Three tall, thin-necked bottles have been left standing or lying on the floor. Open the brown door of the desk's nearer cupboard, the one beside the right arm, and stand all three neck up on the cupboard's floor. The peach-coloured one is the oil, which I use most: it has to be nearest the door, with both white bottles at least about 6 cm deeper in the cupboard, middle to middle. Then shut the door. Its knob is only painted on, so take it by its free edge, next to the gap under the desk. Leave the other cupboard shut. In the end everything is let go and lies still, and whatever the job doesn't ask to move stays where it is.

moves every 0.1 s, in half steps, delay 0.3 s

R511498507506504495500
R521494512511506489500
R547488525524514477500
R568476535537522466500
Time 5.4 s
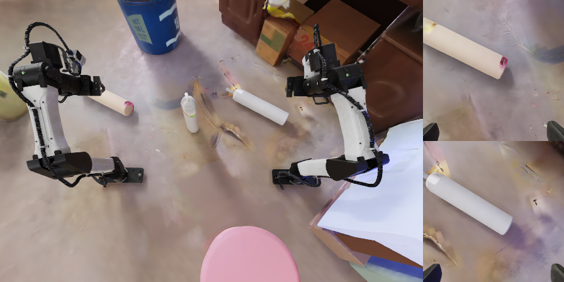C570 R582666361501589546600499501094 L387666362503589545600498498094

R594458546550532456500
R609440555561540449500
R619430559567550446500
R623426559569556446500
R623420557571562450500
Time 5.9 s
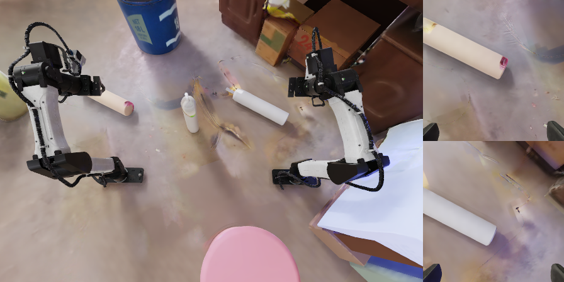C570 R589667365517582554599485492094 L387666362503589545600498498094

R620414551571564454500
R615406542574566460500
R610402532574568462500
R603406523575568468500
R599412519573568472500
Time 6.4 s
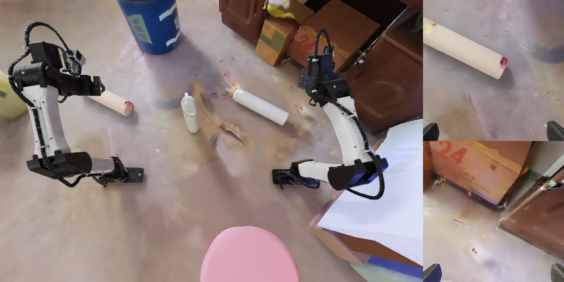C570 R608663376555552565584465458094 L387666362503589545600498498094

R590424514568566479500
R581430507565562483500
R566438497559554488500
R555446488553548490500
R542458483542538493500
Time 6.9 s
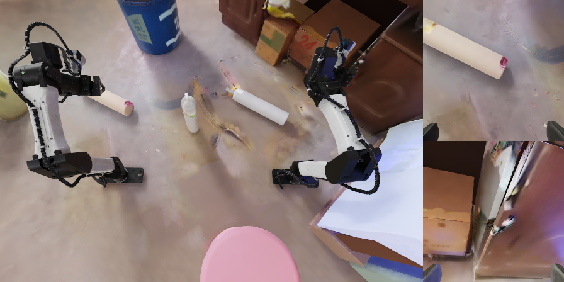C570 R625653384582518554557475421094 L387666362503589545600498498094

R532468482532530497500
R522478482520520498500
R516488484512514499500
R513494487506510499500
R511498489504510500500
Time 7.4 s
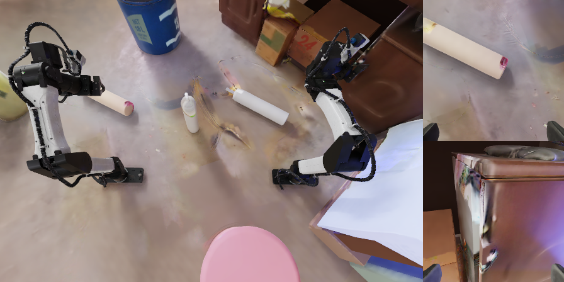C570 R633647385592502538538493408094 L387666362503589545600498498094

R509500491502510500500
R509502491502508500500
R507502493500506500500
R506502495
hold
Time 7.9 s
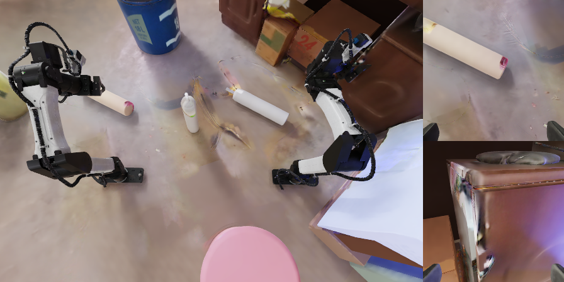C570 R634645384594500535535498406094 L387666362503589545600498498094

hold
hold
hold
R515500504500506500500
R529500505500512500500
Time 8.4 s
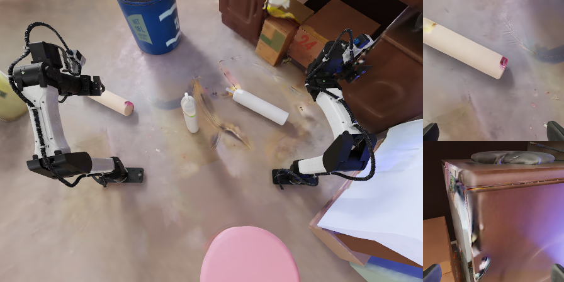C570 R635645383595500533533499405094 L387666362503589545600498498094

R551496511500520500500
R564484511504524500500
R563472509508524499500
R555472504508520499500
R546474499508516499500
R542474497508512499500
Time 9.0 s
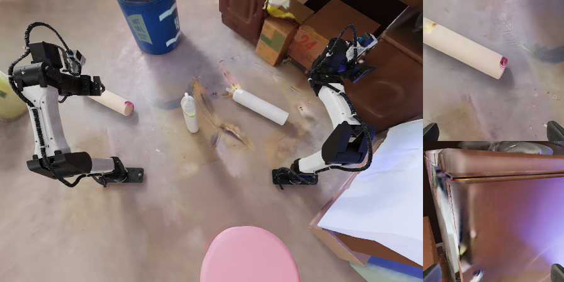C570 R644649385598501522522495403094 L387666362503589545600498498094

R536474498508510499500
R530476501508508499500
R520476500506504499500
R510478501506502499500
R489478489506496499500
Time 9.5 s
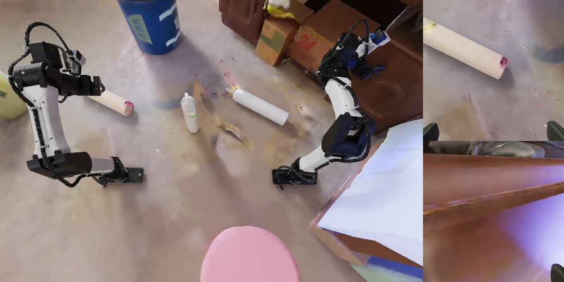C570 R654648385599501511511495401094 L387666362503589545600498498094

R475478477506492499500
R452480445506480499500
R428480415506470501500
R419476388505458506494
R422474378501452510494
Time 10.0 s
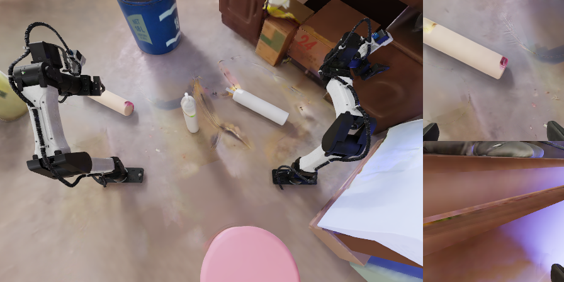C570 R655648384599501511511496401094 L387666362503589545600498498094

R437476380498448518493
R448488389492446523500
R457506402481448530500
R460524412472448535500
R466524407464454542495
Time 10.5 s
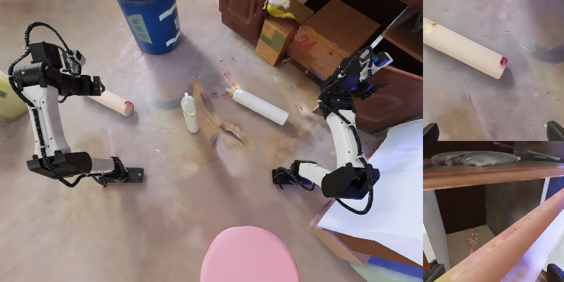C570 R642642361594503535535500406086 L387666362503589545600498498094

R470522391463460546495
R479520363463478548489
R487518341463498546491
R496514335468522538483
R500512349473532529487
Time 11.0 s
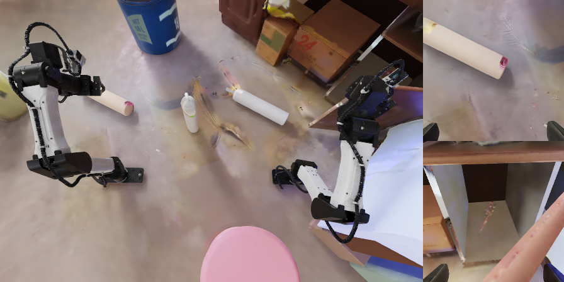C570 R636641345575528559562499422080 L387666362503589545600498498094

R500500500500500500500
R500500500500500500505
R487514564502482498506
R499504532
R505488510508504499500
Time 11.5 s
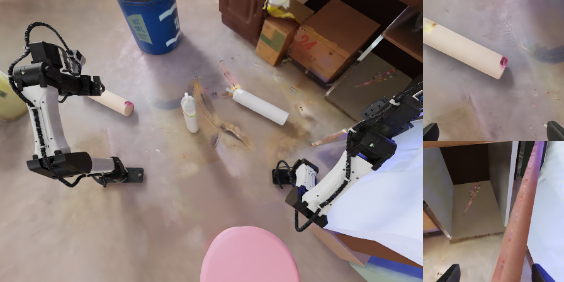C570 R637639327575540553558500418062 L387666362503589545600498498094

R507488505508506499500
R506488503508506497500
R503490488506508499508
R499492470504510504509
R493494452501512506510
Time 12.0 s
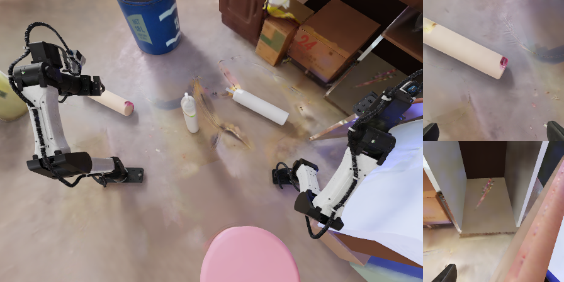C570 R635642332570542558564499423067 L387666362503589545600498498094

R485498437497512510505
R485496417495518513500
R488494405494524515500
R489496395496532517488
R487500397496536517488
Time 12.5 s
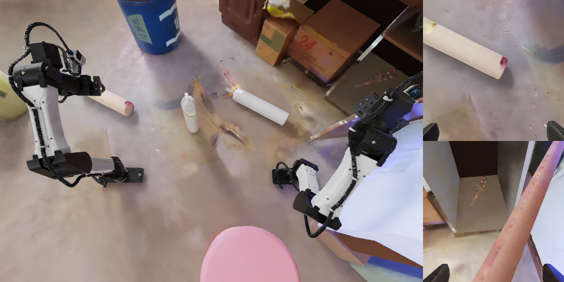C570 R637642328573544552558499419080 L387666362503589545600498498094

R483506413496532515481
R481508434495526513487
R479508454497516510490
R481504470499510506500
R478484486502500500500
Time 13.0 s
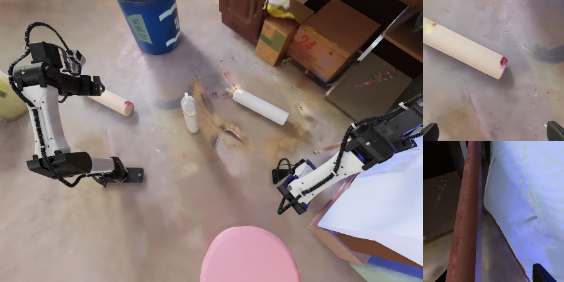C570 R640640309582550528531501405063 L387666362503589545600498498094

R478462498503494494500
R480432504504490485508
R485418508506490481508
R502414516506488477505
R517416524506486477500
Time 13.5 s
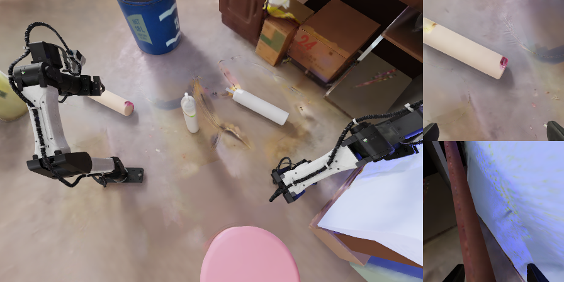C570 R640638302585550517519501402055 L387666362503589545600498498094

R520426532506482477500
R515426545508474477500
R489440564510458479516
R466446576512448479516
R442456597510432481525
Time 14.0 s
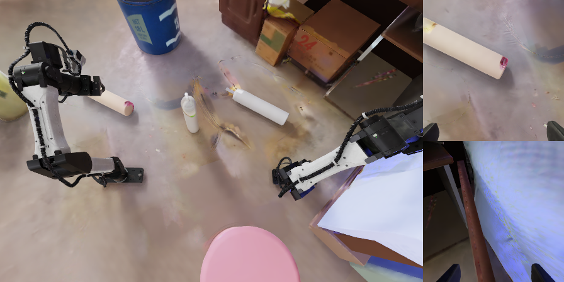C570 R644626304589542519521500402061 L387666362503589545600498498094

R426460613510420483517
R415480610500416486509
R413500602489416487500
R410526596477418488500
R411540590468420487500
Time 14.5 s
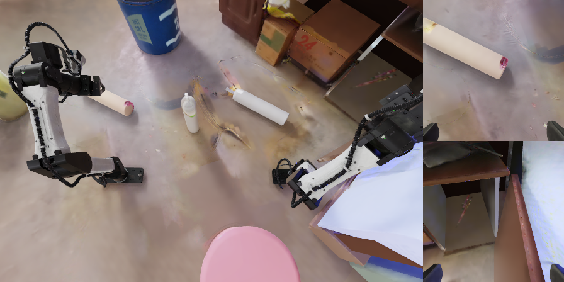C570 R640621321579536549553499415093 L387666362503589545600498498094

R413558584459422488500
R418570577453426489500
R413588572445428490500
R409598566443428490500
R402602557441430490500
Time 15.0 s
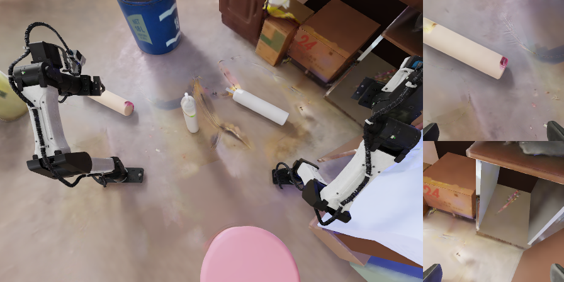C570 R625628340548544575587484454093 L387666362503589545600498498094

R403602551441434490500
R400604545441434490500
R404608543441438490500
R403608535441438490500
R399610533441438492500
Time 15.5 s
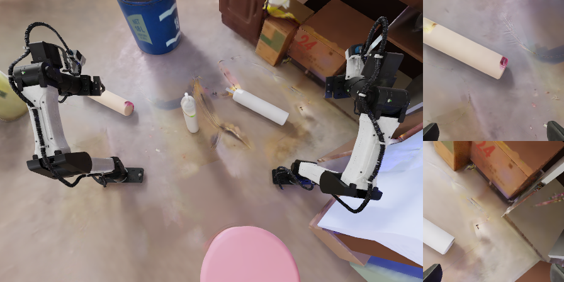C570 R608647358519570569595470504093 L387666362503589545600498498094

R397614531441440494500
R397612529443442496500
R394610526445444498500
R394608526448446502500
R399606519454450503500
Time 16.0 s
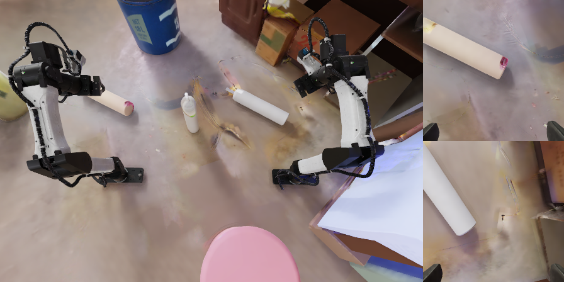C570 R591671371506591541583472548093 L387666362503589545600498498094

R405606514458454505500
R420590507467464508500
R430576508477470509500
R446548506487480511500
R456530501491484511500
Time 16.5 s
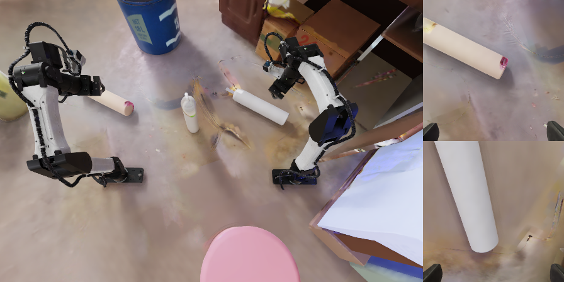C570 R575697380504599511564489576093 L387666362503589545600498498094

R465514490491488511500
R470508483489490509500
R474504479489492509500
R476502479489494509500
R478502478489494509500
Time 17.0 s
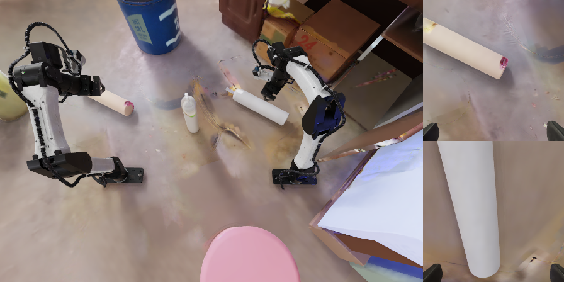C570 R570706383503600507557493582093 L387666362503589545600498498094

R478500478489494509500
R480500480491494507500
R488498483492496505500
R495498487494498503500
R501496488
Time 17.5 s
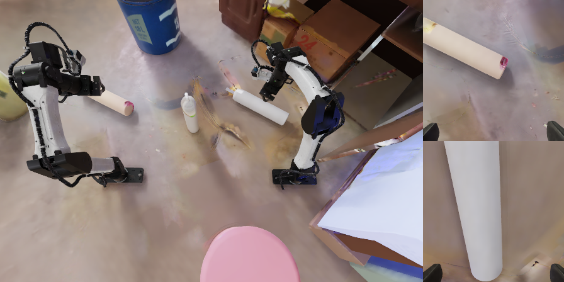C570 R568707383501600505555495583093 L387666362503589545600498498094

R503496492
R505496493
R504496498
R502496502
R502496502
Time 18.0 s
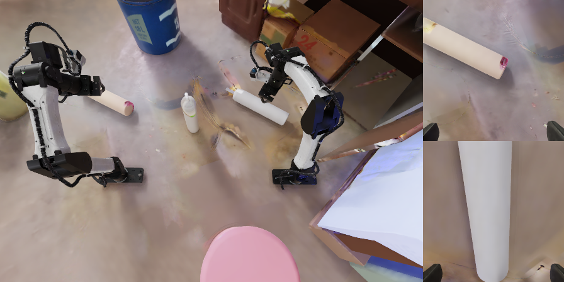C570 R566707381498600502554499584093 L387666362503589545600498498094

R502498504
hold
hold
R485514514507500507500
R469530528514498515500
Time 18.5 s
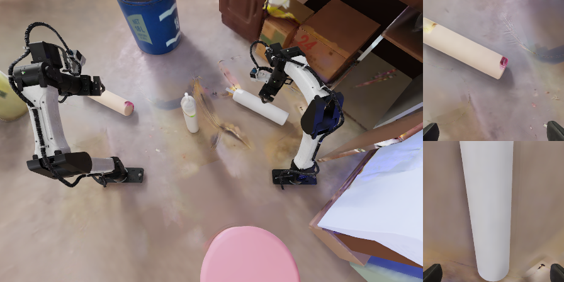C570 R566707381499600502554499584093 L387666362503589545600498498094

R457560531514494519500
R451584529514492521500
R452596523512492517500
R458604521510492515500
R466596522509496511500
R474588521507498507500
R480578518507500505500
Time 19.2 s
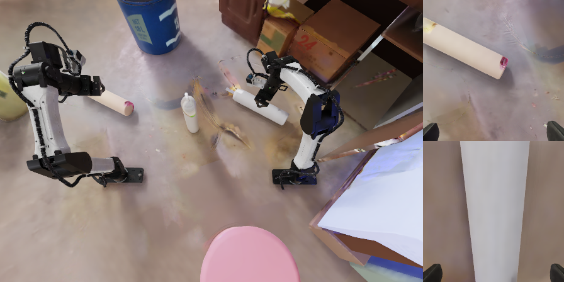C570 R562719381492600503552502586093 L387666362503589545600498498094

R481574514507500505500
R485564508504500504500
R486556504
R487538505
R488526503
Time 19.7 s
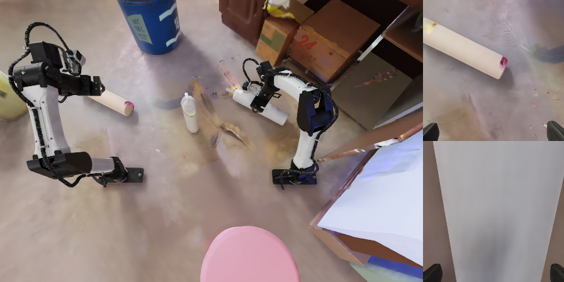C570 R560734382491600502551503586093 L387666362503589545600498498094

R499508506504502502500
R509496505504504498500
R509496505504504498460
R507496505504504498460
R507496505504504498460
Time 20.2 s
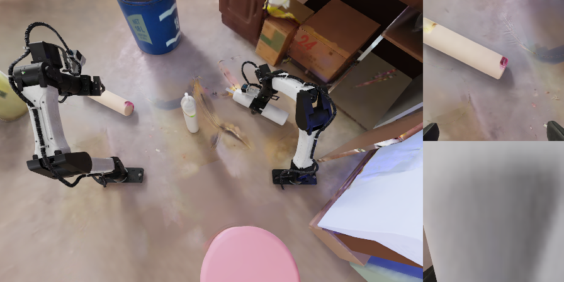C570 R559737382490599503550502586093 L387666362503589545600498498094

R506496503504504498460
R506496503504504498460
R506496503504504498460
R501468510506504501490
R498440516510504503490
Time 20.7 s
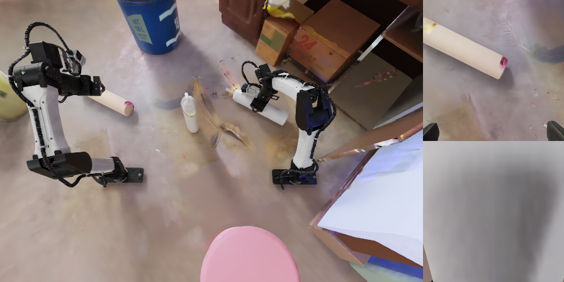C570 R559737383491600504550501586068 L387666362503589545600498498094

R496390519515504504490
R492340523519502506490
R502304534533506508490
R514284535547510509490
R538290536569520509490
R557306540585530507490
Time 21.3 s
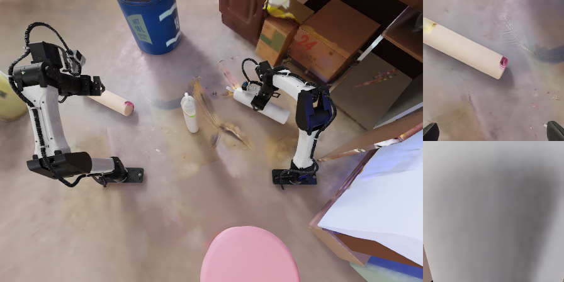C570 R559731383492600503551502586068 L387666362503589545600498498094

R574332548598540510490
R580348566608546510490
R575352582616550516490
R570336593627552520490
R568318593634552528490
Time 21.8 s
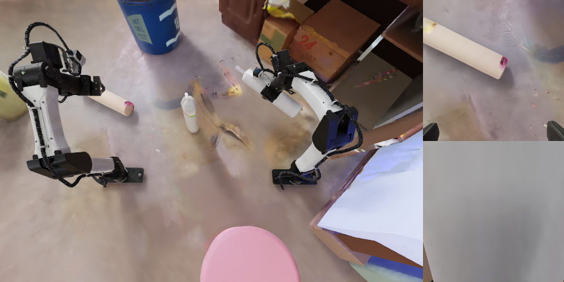C570 R567704383492593535561477576068 L387666362503589545600498498094

R572296587638554531490
R575294576638554533490
R577294562637554535490
R577302546633552540490
R582306529631552542490
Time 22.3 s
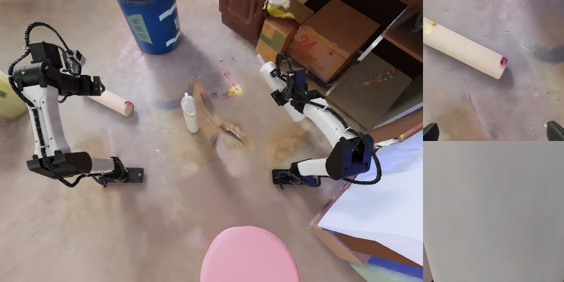C570 R579701385502574567576456547068 L387666362503589545600498498094

R584306515634552546490
R585302501636552550490
R585300487639550553490
R585300471641550557490
R580306461637546556490
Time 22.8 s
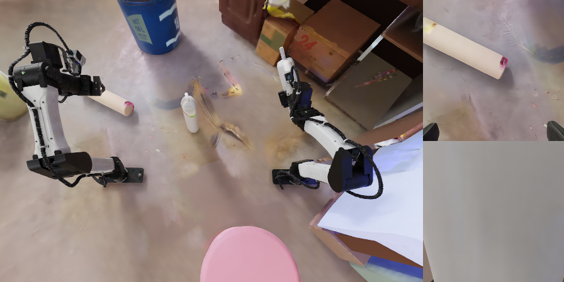C570 R592699387516546587589455508068 L387666362503589545600498498094

R575310454631544554490
R566320457620538547490
R556326462607532541490
R542324475596524532490
R529320487587516523490
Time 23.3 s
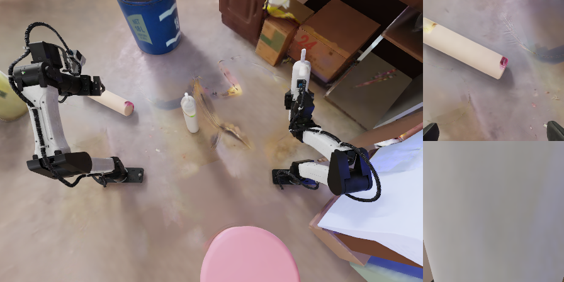C570 R600699383528526592593471480068 L387666362503589545600498498094

R521322492582512517490
R519332490576510514490
R519340490572510512490
R517344490570510513490
R515352490568510511490
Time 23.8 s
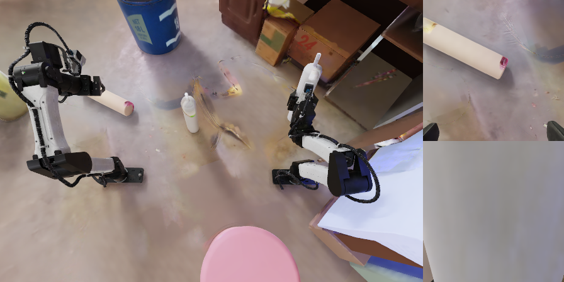C570 R604697381535517592593483468068 L387666362503589545600498498094

R510368495561506509490
R506390497551502509490
R500406500543500507490
R498418500539498506490
R496426500535498504490
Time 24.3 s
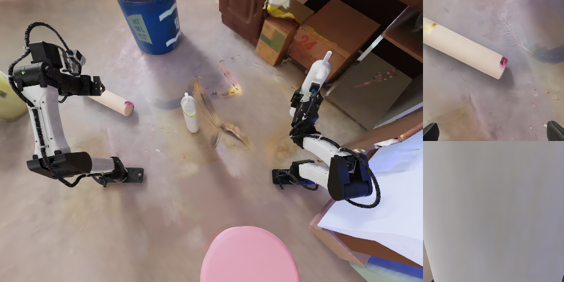C570 R606689380539506592592489462068 L387666362503589545600498498094

R494434501530496503490
R494444501525498503490
R494456501520498502490
R496468500514498500490
R498482500510498501490
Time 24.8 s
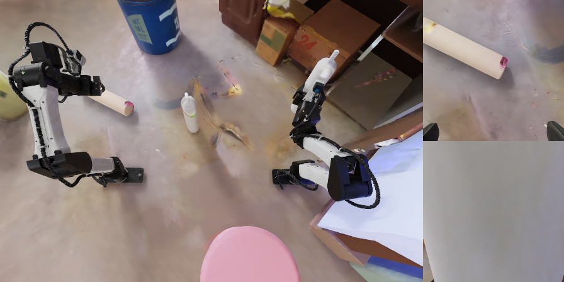C570 R607682380540497592591495460068 L387666362503589545600498498094

R498494500
R494502503
R496508502
R496510502
R498510502
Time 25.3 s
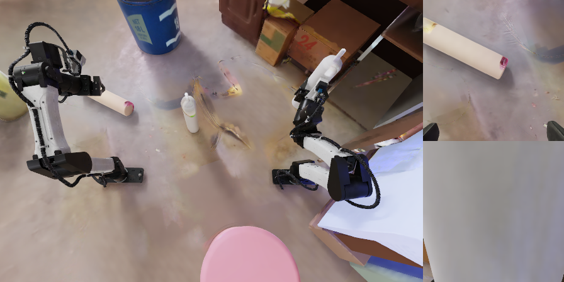C570 R607676379540488591591501460068 L387666362503589545600498498094

R519508492500506500490 L495506509496494496500
R542506481506514501490 L490514515493486495500
R573518472506522499490 L479528532485470490500
R596534461502530498490 L471536543480458486500
R617558451494536499490 L458548559476442484500
R625574446488536499490 L451554564474430483500
R629570448488536499490 L443560565472420485500
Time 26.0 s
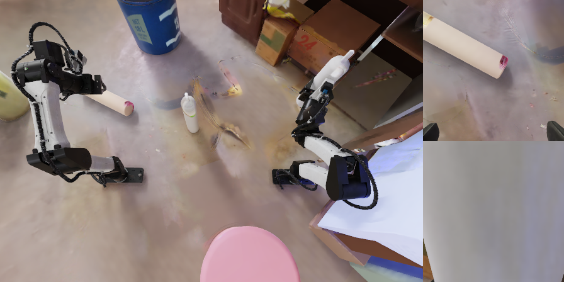C570 R614674377548484586588503452068 L386670365504592540600494504094

R627562450490534499490 L438562563472416487500
R610536476496524500490 L438568559471414489500
R595514500502514500490 L440574555471412491500
R576500536 L441580549471416493500
R569486563510494497490 L444586538469418495500
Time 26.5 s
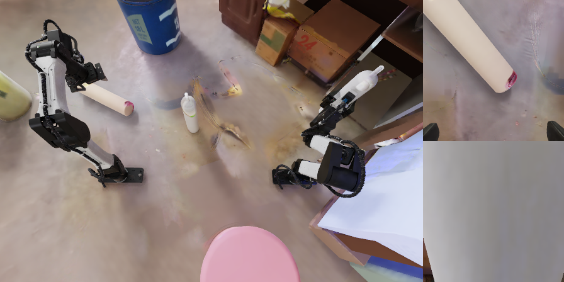C570 R641681368571486569570501428068 L379682379502597525591489539094

R566486573510494497490 L450580525474432497500
R570496571506496499490 L455572515478442500500
R582514566496502504490 L466552502484458502500
R593530558491506509490 L470534501488468503500
R602534551489512509490 L476516501494480505500
